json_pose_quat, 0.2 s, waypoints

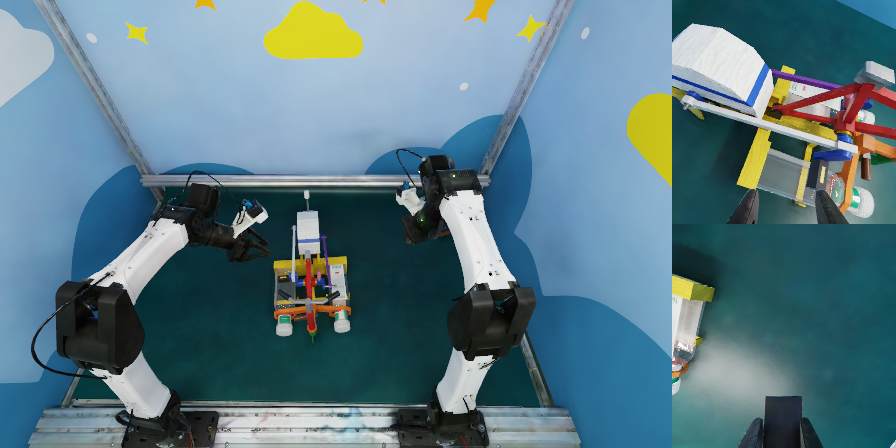R 379 -261 218, 21 12 -97, 39 -92 -3, 21. L 373 116 190, 14 -78 -62, -91 -34 23, 35. Camera -99 -61 871, 63 -1 -78, -1 -100 0
{"right": {"position": [0.379, -0.261, 0.218], "rotation": [0.040, -0.974, -0.194, -0.114], "gripper": 0.021}, "left": {"position": [0.373, 0.116, 0.190], "rotation": [0.328, 0.766, -0.469, 0.292], "gripper": 0.035}}

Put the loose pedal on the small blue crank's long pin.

{"right": {"position": [0.369, -0.237, 0.240], "rotation": [0.074, -0.946, -0.280, -0.143], "gripper": 0.011}, "left": {"position": [0.359, 0.116, 0.182], "rotation": [0.325, 0.712, -0.520, 0.342]}}
